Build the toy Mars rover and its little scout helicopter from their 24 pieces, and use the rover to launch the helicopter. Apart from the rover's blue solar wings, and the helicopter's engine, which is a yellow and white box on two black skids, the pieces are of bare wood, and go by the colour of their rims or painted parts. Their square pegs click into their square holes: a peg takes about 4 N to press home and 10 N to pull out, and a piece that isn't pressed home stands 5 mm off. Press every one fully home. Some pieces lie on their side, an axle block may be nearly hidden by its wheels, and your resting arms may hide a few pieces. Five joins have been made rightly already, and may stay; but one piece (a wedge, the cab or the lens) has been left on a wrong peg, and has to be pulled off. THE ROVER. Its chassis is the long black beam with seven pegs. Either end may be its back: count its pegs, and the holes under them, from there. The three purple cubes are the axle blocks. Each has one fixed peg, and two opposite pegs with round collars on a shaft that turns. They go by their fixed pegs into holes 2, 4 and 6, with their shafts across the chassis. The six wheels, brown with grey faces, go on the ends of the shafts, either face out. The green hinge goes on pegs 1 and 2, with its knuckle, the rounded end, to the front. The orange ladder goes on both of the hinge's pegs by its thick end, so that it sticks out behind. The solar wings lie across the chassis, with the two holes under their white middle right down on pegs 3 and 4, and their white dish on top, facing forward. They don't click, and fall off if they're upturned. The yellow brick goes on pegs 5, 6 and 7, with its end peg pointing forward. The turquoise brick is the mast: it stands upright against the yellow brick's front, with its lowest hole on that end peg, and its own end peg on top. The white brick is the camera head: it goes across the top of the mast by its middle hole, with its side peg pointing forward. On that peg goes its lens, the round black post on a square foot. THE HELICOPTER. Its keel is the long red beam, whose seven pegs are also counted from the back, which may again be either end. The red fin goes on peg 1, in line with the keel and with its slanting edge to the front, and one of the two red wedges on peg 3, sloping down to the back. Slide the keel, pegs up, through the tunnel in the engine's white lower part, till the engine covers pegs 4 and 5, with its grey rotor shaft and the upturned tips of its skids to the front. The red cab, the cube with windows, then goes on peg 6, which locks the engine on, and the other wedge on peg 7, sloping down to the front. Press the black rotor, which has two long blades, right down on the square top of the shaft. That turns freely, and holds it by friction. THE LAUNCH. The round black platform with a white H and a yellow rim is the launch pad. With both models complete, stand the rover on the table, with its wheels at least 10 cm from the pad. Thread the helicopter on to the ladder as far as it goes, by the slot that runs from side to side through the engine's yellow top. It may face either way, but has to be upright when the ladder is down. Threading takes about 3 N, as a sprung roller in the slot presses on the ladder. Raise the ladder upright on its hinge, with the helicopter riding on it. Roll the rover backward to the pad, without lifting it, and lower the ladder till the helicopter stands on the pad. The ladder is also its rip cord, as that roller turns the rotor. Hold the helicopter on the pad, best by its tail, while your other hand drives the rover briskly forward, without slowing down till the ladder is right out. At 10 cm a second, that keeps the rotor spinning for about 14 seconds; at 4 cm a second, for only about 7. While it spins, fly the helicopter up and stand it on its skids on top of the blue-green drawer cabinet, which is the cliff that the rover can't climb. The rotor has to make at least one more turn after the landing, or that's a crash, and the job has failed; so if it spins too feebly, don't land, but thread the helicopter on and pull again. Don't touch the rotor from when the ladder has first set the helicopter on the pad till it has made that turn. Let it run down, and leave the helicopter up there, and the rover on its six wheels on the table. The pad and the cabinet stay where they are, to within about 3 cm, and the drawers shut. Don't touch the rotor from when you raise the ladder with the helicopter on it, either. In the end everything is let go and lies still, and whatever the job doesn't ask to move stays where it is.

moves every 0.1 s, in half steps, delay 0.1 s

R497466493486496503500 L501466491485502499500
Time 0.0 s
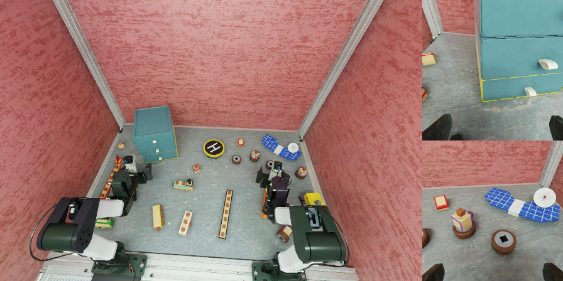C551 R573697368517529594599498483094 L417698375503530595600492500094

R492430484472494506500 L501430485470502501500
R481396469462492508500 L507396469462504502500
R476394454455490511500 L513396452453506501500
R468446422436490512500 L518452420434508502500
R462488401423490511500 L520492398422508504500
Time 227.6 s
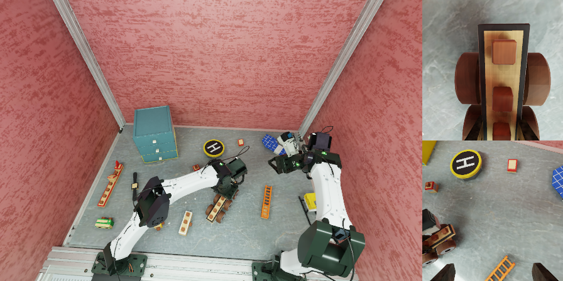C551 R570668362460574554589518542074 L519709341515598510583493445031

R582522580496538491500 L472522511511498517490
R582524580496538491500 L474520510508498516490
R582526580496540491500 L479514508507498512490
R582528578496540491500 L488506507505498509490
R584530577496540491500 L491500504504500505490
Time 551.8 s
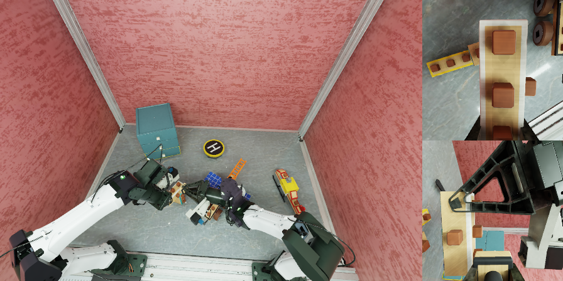C551 R474671330405510528491401506031 L460683323529594519580487442031

R502514495496496495490
R502514495496496495490
R500512496496498495490
R500508496
R501504497
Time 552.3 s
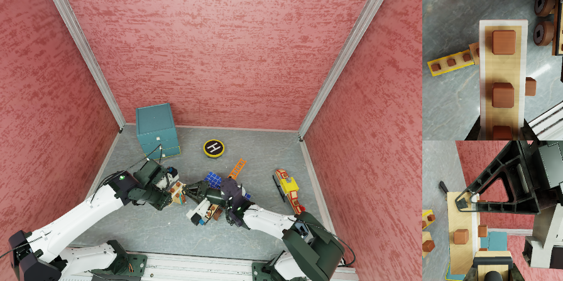C551 R475672330405513527489401508031 L459683323529594520581487442031

hold
hold
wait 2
R493512492
R488522485501498502490
R486530482
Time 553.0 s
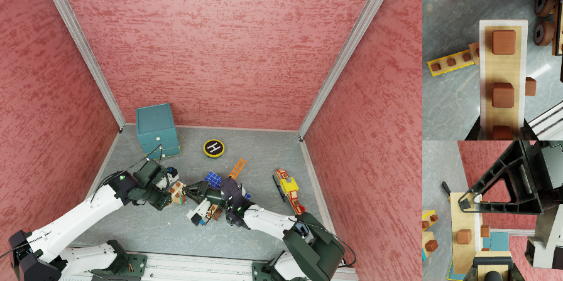C551 R475672329404513527489401508030 L459683323529594520581487442031

R490534485
R491542488
R495538491
R493540492
R494540490
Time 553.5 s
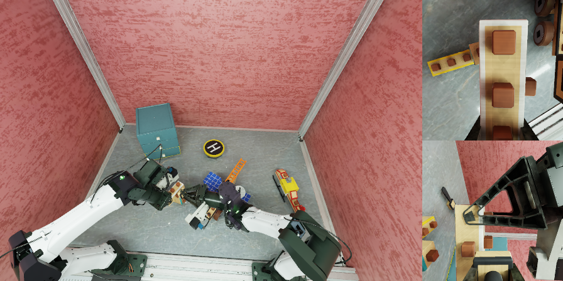C551 R473674326404511525490401506031 L459683323529594520581487442031

R495540491
R495540491
R495536493
R499532496496504500490
R499528498496504500490
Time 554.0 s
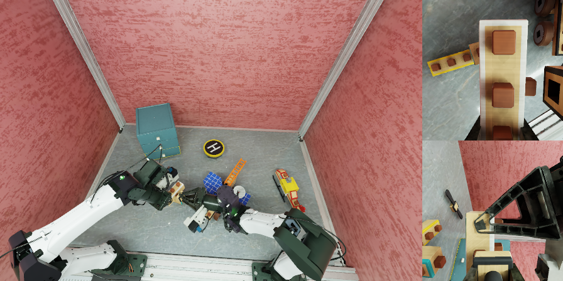C551 R472677325404511525490401506031 L459683323529594520581487442031

R502526499495504498490
R501526497493502498490
R501526497493502498490
R499524498493502498490
R499516498
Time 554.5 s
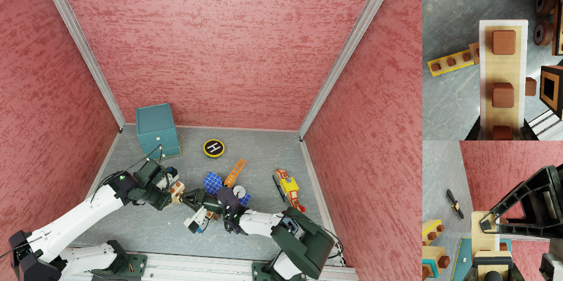C551 R472679325404511525490401507031 L459683323529594520581487442031

hold
hold
hold
hold
hold
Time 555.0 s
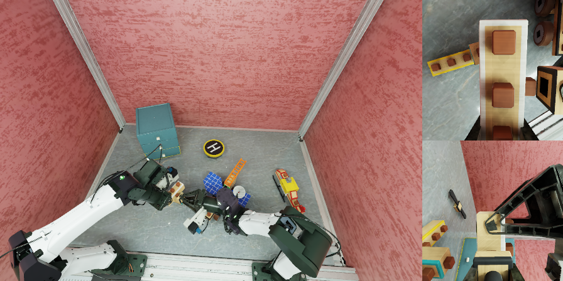C551 R472680325404511526490401508031 L459683323529594520581487442031

hold
R498504501
R496504501
R496502501
R494498502
R494494502
R495494504
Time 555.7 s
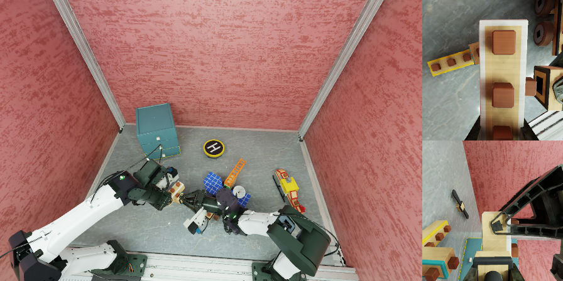C551 R471681325404513526489401509031 L459683323529594520581487442031

R497492503
R497490503
R497488503
R497488503
R497490503
R497490503
R497490503
R497490503
R497492503
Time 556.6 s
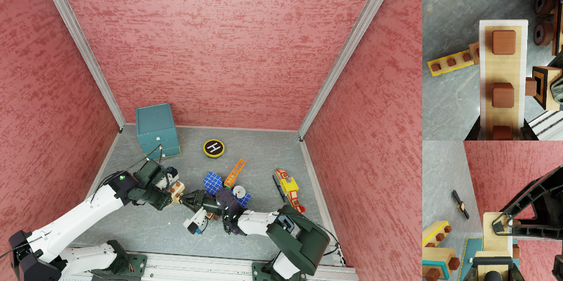C551 R471681325404512526490401509031 L459683323529594520581487442031

R498496501
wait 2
L504500499
L505500496
L505500496
L503500497
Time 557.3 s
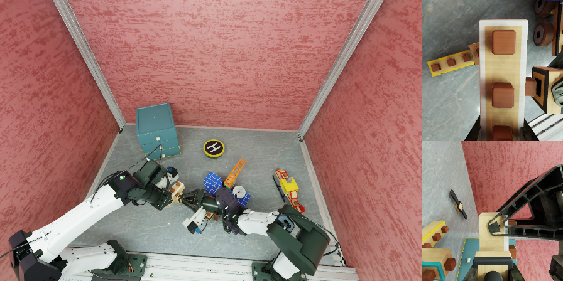C551 R471681325404512526490401508031 L459683323529594520581487443031

L503500497
L503500497
hold
hold
hold
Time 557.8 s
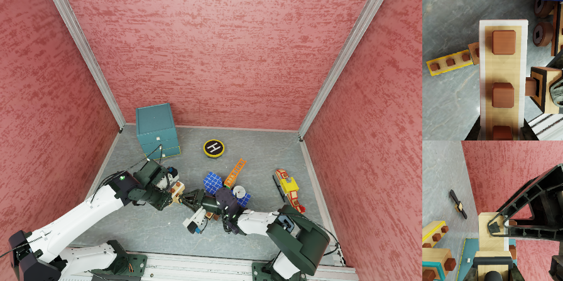C551 R471681325404512526490401508031 L460683323529594520581487443031

hold
L501500497
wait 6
L501500497
L503498497
L503498497
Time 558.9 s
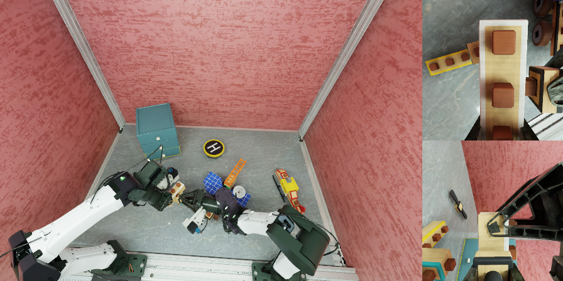C551 R471680325404512526490401508031 L460683322529594520581487443031

L505498496
L503498497
hold
hold
hold
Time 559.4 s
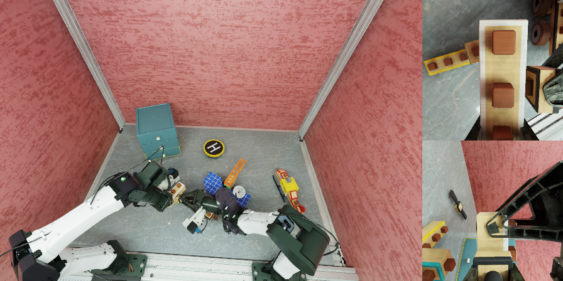C551 R471680325404512526490401508031 L460683322529594520581487443031

R497502503
R494502507
R494500507 L506498498499502498490
R497500508499502498490 L509496495499504496490
R498500511499504498490 L521492488496510491490
R501500519499508498490 L533490481494514485490
R501498523499510498490 L547486473489520478490
R500498528501512497490 L558482467487524473490
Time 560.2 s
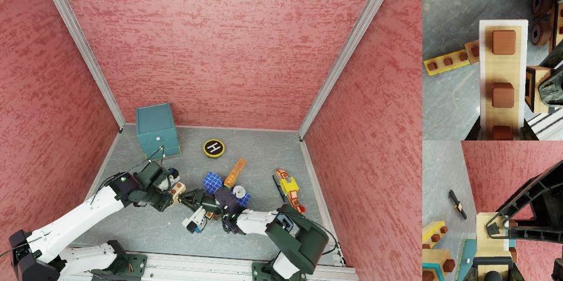C551 R470680325404512526490401508031 L461683322529594520581487443031

R500498528501514497490 L558482467487524473490
R500498528501512497490 L556482468488522475490
R500498528499512498490 L554482468488522475490
R501498523499510498490 L544486474489518478490
R501498519500508500490 L537488479491516482490
